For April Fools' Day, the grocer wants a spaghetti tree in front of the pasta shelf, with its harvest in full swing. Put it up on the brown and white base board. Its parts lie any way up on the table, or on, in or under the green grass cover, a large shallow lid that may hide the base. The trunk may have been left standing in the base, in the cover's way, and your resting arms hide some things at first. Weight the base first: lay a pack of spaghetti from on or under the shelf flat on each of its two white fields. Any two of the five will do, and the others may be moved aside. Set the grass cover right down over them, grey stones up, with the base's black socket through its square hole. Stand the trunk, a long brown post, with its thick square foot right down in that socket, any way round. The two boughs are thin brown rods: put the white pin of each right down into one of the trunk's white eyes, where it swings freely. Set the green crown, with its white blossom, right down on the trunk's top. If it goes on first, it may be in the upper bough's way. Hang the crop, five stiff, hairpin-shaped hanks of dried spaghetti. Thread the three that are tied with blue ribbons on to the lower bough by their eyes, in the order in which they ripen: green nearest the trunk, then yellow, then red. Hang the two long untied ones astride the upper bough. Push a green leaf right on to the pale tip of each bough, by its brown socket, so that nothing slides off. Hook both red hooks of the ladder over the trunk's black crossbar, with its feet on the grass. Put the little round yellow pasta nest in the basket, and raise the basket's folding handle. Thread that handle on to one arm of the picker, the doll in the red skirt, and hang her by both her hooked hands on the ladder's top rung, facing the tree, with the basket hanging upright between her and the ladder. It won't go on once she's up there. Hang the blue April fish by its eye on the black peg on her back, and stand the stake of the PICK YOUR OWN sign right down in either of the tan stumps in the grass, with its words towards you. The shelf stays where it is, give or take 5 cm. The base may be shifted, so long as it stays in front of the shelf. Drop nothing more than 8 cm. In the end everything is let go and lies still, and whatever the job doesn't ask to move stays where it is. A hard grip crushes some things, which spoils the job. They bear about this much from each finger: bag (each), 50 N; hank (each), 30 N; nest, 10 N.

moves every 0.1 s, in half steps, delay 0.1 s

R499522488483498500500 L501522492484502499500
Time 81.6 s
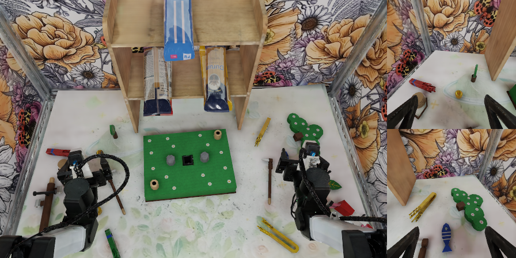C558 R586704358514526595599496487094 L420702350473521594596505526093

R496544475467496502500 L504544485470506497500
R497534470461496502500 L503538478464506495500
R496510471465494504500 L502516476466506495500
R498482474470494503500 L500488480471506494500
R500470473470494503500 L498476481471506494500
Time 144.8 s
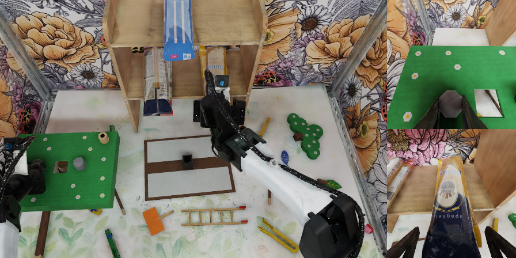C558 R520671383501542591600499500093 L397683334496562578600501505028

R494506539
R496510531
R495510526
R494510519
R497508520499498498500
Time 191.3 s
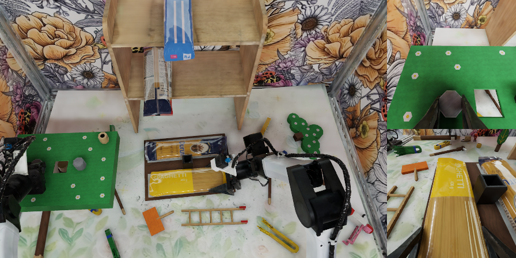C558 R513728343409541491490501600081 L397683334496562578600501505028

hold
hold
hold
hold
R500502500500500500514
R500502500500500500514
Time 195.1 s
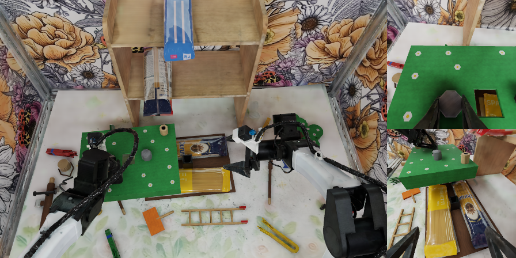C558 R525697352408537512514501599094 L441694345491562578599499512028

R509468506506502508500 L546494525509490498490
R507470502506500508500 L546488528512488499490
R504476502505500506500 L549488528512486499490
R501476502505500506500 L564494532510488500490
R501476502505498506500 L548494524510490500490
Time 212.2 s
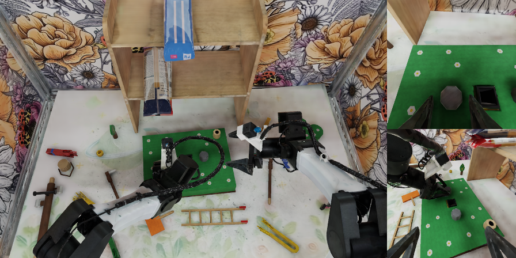C558 R527693352407534515515499599094 L484715352490562578599502511049

L466494431478506517500
L435498446473504520500
L436504465478502517500
L428508474474502515500
L426512475471504514500
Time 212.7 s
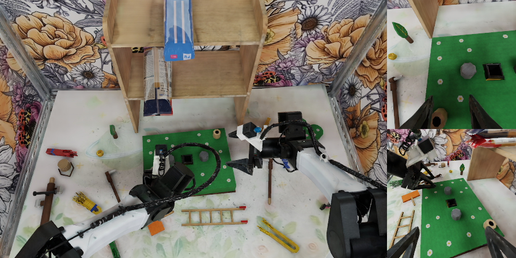C558 R527693352407534515515499599094 L476709341485568572599512509049

L436516478471504512500
L434514475470508510500
L434518469466512508500
L444520472469512506500
L443520470467512500500
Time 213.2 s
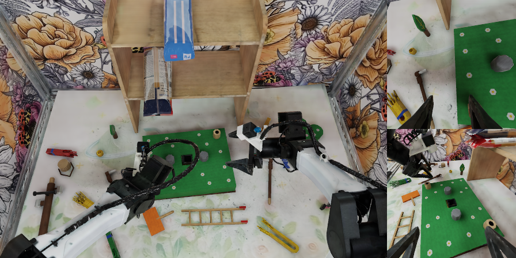C558 R527693352407534515515499599094 L461707338479576562598520508049

L440526467465514496500
L438526467465512494500
L437528462467512492500
L440530460467514490500
L438534457468514487500
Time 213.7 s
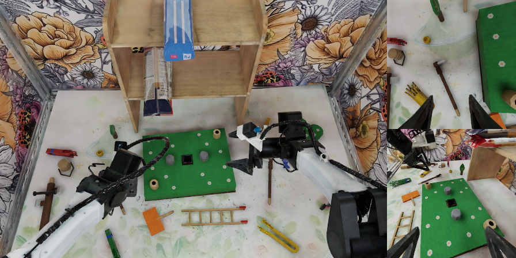C558 R527693352407534515515499599094 L446707333480585549598520504049

L462530469473514488500
L464530469475514486500
L458530471475512486500
L441528464472510483500
L456524471478510487500
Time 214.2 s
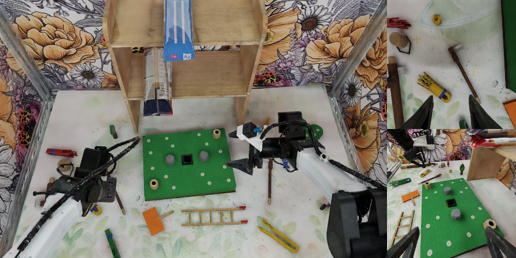C558 R527693352407534515515499599094 L432709327484592536599516501049

L460524470476512485500
L457524472476512485500
L440524470475508484500
L456518481479508486500
L458518487481508484500
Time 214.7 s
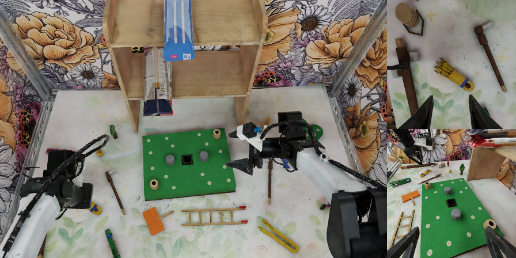C558 R527693352407534515515499599094 L417711320488597523599512501049

L452518489480504483500
L436520485478500481500
L449518488482500483500
L454520489484502485500
L457520492485502484500
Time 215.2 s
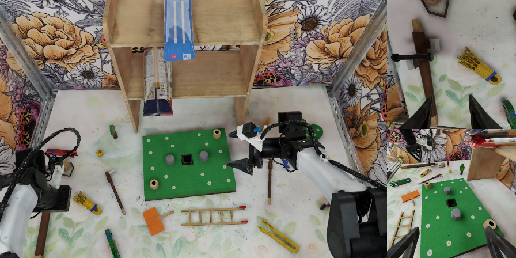C558 R527693352407534515515499599094 L404713315491599511600509504049

L454520495485500484500
L469518498489500486500
L480516500492502486500
L484516499492502486500
L480518500492500486500
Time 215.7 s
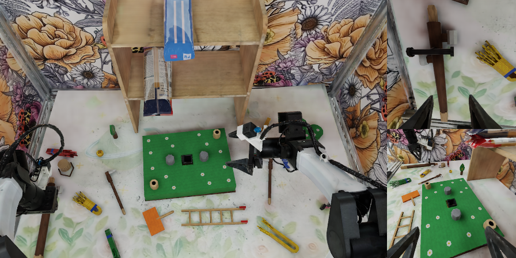C558 R527693352407534515515499599094 L395713313494600504600506505049

L480520500493500488500
L488518501493502488500
L491516504496500488500
L489516508497498490500
L487518510497496490500
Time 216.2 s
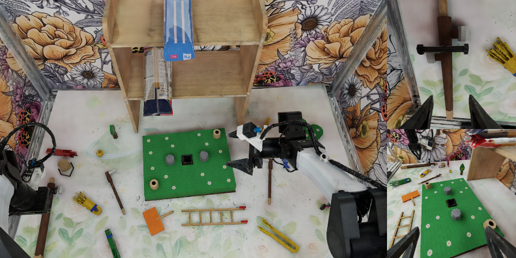C558 R527693352407534515515499599094 L391714312495600500600505506049

L487518510499496488500
L492518509499496488500
L497518510499498488500
L503516510500500490500
L504516512500500490500
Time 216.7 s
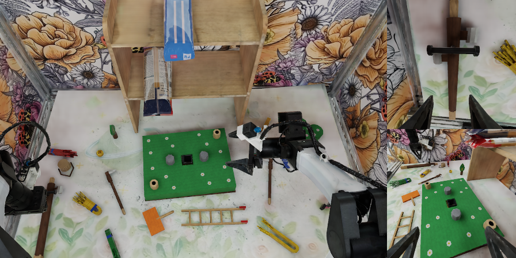C558 R527693352407534515515499599094 L388714312495600500600505508049

L504516509500500490500
L504516509500500490500
L506514508500500490500
L505510506500500493500
L502502506
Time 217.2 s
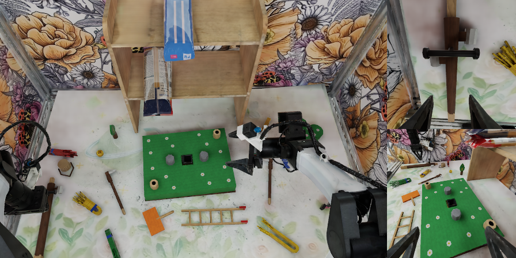C558 R527693352407534515515499599094 L388716313499600499600501508049

hold
hold
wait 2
L492522506504500505500
L484542512508500507500
L484542509505500506500
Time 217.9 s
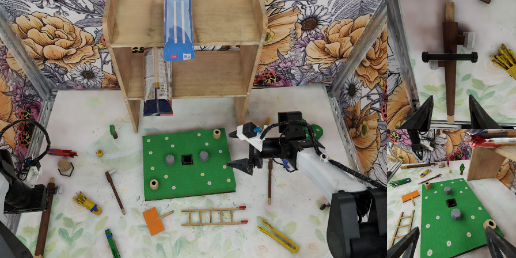C558 R527693352407534515515499599094 L388717314499600500600501508049

L491548502501500502500
L496544498
L501544494498498501500
L504542492
L502536496497500500500
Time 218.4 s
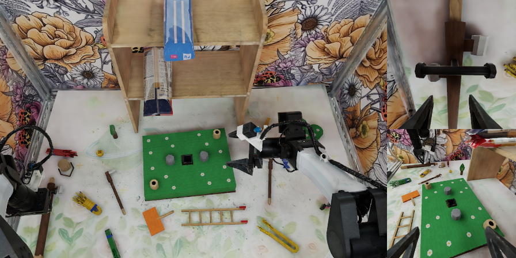C558 R527693352407534515515499599094 L387724315499600501600501508049

L504532495
L504524495
L506522491
L508522487496500498500
L511524484495500496500
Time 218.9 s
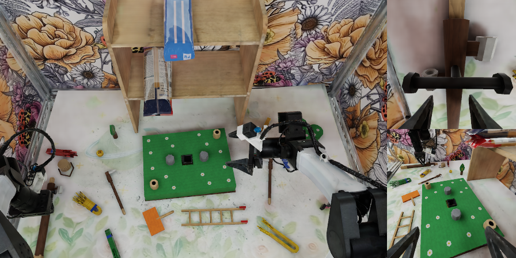C558 R527693352407534515515499599094 L387728315499600501600501508049

L511526482493498498500
L511522484495498496500
L508516487
L506512491497500500493
L506510491497500500493
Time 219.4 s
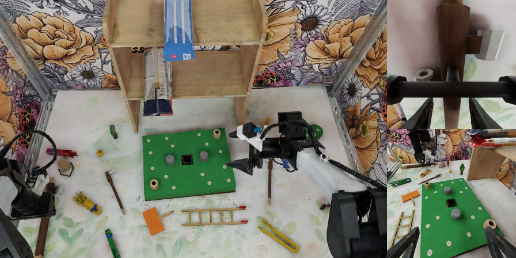C558 R527693352407534515515499599094 L388730313500600499600500508048

L506510491497500500486
L506510491497500500486
L506508491497500500486
L504506495497500500486
L500502497498500501486
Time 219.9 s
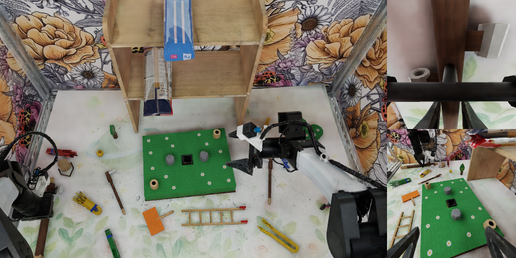C558 R527693352407534515515499599094 L388731312501600498600499508025

L500502500500500500487
L500500500500500500493
L500500500500500500493
L500502500500500500493
hold
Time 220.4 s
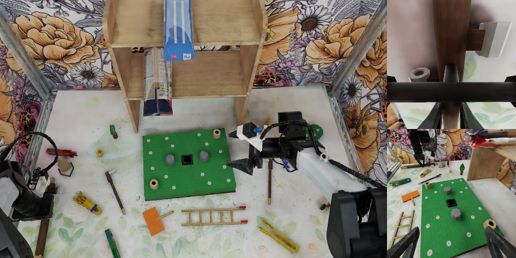C558 R527693352407534515515499599094 L388731312501600498600499508022

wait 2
R515526494499498488500 L508480494498498497490
R531552484498496477500 L515460486495496494490
R535560484497498472500 L516454485494494492490
R546564491496500471500 L519432506508490497490
R548560497497500472500 L520412530524488502490
R540548500498500477500 L516414538528488504490
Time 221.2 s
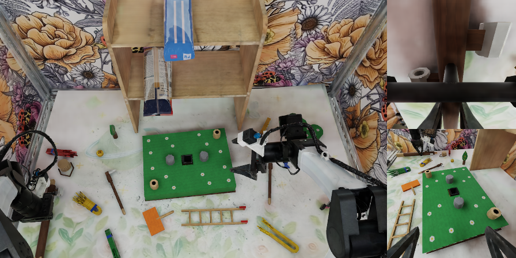C558 R531700350411544513514499599094 L390728311503600496599497511022

R534540499497500480500 L535414536534490505490
R529534498497500482500 L556424528535490504490
R527530500498500484500 L570428520536492505490
R526526501496502488500 L576428515539490506490
R521522502496502491500 L570428517542486509490
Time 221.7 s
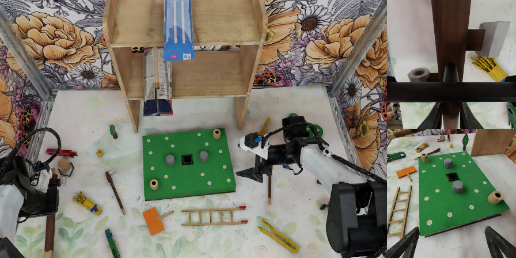C558 R536707350416552513514499599094 L399716314499599513599499514022

R517518502498502494500 L562434516540484510490
R512514503 L552438519539484508490
R511510502 L541442522537484510490
R508508501 L537444522537484510490
R508508501 L537442522537484510490
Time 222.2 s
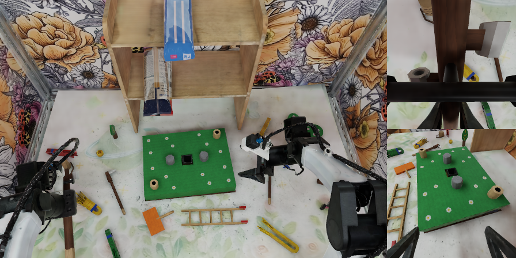C558 R538709351417554513515499599094 L413708314495595531599500517022

R507508500 L538438524540486510490
R507508500 L538436524542486509490
R506508501 L539434526542488509490
R504506499 L538432527544486509490
L543424530549486508490
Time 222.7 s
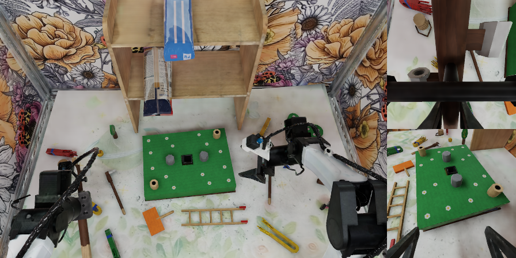C558 R539710351417555513515499599094 L425701315491588546598501517022

L547418530553484508490
L543416530552482506490
R500496503 L536418531551482504490
L530420530550480503490
L533418530550482500490
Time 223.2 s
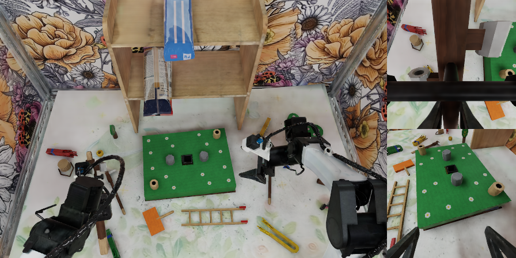C558 R539710351418555513515499599094 L437693317487577563599503516022

L536414528552484499490
L543412528552486496490
L550408527552488496490
L556406528552490493490
L559402528551492492490
